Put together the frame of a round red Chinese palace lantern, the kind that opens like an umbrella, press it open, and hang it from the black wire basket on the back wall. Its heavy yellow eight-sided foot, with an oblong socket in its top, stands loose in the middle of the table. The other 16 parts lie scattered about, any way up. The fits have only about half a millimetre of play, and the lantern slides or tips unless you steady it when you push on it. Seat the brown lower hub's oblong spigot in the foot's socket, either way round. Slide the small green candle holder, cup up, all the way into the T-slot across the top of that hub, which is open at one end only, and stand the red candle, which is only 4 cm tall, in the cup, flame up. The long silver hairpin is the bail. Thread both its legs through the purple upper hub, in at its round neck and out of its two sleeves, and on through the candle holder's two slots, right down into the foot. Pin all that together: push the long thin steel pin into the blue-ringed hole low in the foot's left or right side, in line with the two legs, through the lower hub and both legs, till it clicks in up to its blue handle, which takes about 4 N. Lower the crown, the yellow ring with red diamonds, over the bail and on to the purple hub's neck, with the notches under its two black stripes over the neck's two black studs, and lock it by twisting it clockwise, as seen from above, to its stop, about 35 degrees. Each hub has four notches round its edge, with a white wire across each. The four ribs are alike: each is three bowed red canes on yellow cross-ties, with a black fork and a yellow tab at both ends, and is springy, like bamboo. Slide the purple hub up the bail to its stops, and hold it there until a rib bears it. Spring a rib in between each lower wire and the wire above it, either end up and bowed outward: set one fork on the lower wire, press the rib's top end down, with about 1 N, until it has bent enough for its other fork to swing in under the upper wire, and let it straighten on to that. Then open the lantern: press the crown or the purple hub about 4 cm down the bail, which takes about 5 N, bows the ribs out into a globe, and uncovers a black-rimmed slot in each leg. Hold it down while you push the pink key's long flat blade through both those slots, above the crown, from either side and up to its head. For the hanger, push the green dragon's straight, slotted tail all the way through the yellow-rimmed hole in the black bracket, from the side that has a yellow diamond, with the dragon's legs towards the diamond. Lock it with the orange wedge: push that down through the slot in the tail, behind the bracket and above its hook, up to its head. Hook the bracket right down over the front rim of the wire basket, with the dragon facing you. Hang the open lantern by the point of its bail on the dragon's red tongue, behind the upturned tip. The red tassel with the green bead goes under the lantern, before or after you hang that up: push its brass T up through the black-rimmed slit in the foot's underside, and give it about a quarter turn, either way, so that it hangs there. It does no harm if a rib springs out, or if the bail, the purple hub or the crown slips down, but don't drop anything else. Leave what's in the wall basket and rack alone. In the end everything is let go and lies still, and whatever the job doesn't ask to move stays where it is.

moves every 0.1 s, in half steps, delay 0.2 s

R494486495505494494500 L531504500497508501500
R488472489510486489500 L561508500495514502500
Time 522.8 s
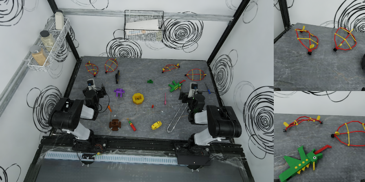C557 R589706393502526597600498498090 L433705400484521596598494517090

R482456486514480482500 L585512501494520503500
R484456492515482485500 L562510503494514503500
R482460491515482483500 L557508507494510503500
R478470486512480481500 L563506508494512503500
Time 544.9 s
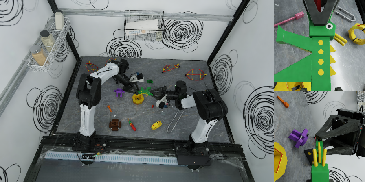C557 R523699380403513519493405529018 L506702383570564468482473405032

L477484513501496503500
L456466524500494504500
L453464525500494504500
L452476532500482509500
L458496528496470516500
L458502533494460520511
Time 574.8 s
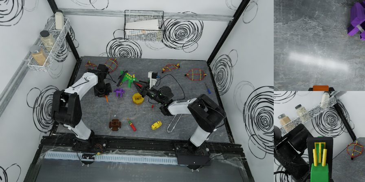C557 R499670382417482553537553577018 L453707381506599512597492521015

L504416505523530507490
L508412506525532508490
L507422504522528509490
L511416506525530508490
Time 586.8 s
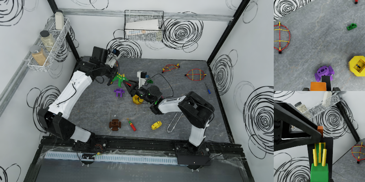C557 R484670384418482554538552576018 L472661396530571563584512447027

hold
hold
hold
hold
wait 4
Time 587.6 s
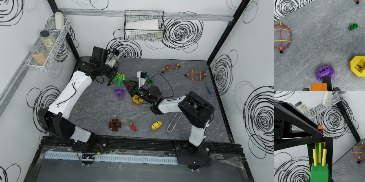C557 R484670383417482553538552576018 L471661396529571564584512448027

R515482519501512494490 L492482480499502502500
R529464540502524488490 L483468459499504502500
R531462541503526486490 L483466455
R539452552504532484490 L483496442496516507500
R543464556501538480490 L487532437491526513500
R539480554498536478490 L492556442485528515500
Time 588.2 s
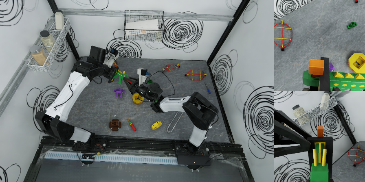C557 R486663387421483558544549575018 L469657391529571564584513447027

R541480555497538476490 L494578438481532519500
R544478559497540476490 L495584436481536519500
R544478554499538477490 L495574441483534516500
R548474554499540477490 L494570438483536516526
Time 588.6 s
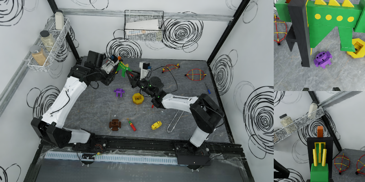C557 R490657394429488569559545568018 L467665383530577556576516437027

R551472554499540475490 L497572436484538514526
R547474549499538477490 L498570438484536514514
R550468551499538477490 L498574434484538514500
R552468552499540477490 L499572432484540514500
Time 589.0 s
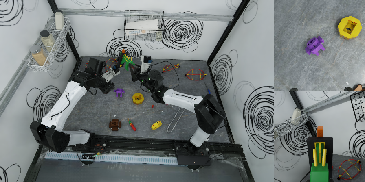C557 R495651402440493580572539558018 L466675375531584545564517425053

R550470546500538478490 L500570435482538513500
R551472549499540477490 L499570432482538513500
R552478552498540474490 L500574430481540515500
R548486552495538475490 L499570432482536513500
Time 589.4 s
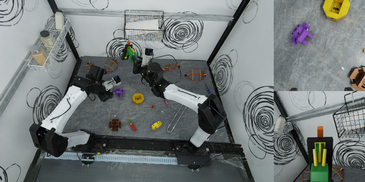C557 R500643408452495588582533547018 L465684368530589535551516416053

R548494556494538472490 L499570428482538513500
R544508559491540470490 L497572427480540512500
R539518556491538470490 L497568431480536512500
R541512555491540470490 L497570428480538512500
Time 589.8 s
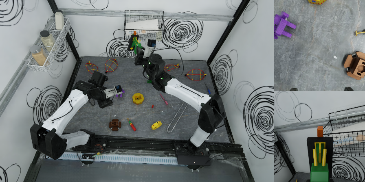C557 R506632414466494594590526534018 L463694359527593525537514408053

R542508553491538470490 L498568429480538512500
R543504552491536473490 L496568430482536513500
R534516538491528478490 L498546447485526508500
R530524534490526479490 L496540455487522507500
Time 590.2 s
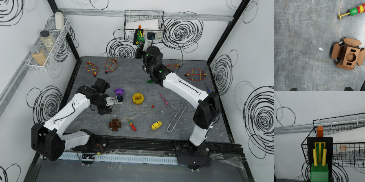C557 R510627421480496598596519520018 L463704351523596513521508403053

R522528532490524479490 L494536459490520506500
R521524533490522479490 L493540456487520507500
R521522529491520482490 L493536461489518508500
R522522527490518484490 L494530468490516506500
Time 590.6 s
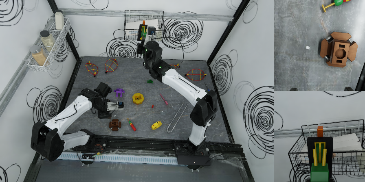C557 R513625425489497599598514511018 L462708346521598507513505401053

R519522524492516485490 L496528469491514504500
R515526523491516486490 L495526470491512504500
R513528523491516486490 L495528470491512504500
R513528523491514486490 L495526470491512504500
